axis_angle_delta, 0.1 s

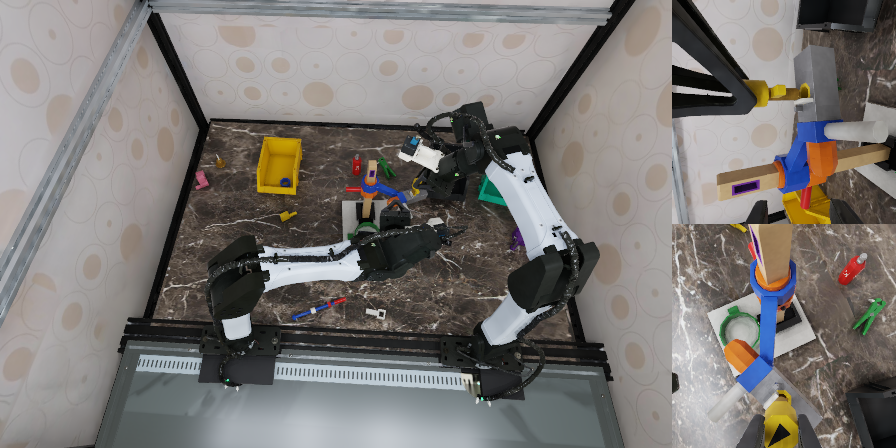R 347 -121 256, 21 49 -85, 93 -35 2, 18. L 278 -67 234, 92 -11 -38, -39 -9 -91, 37. Camera -156 48 978, 46 3 -89, 5 -100 0

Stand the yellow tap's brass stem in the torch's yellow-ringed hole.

right position: 0.2 -0.1 -0.2; rotation: 0.38 -0.93 0.01 0.7; gripper: 0.0
left position: 0.0 0.0 0.0; gripper: 3.7
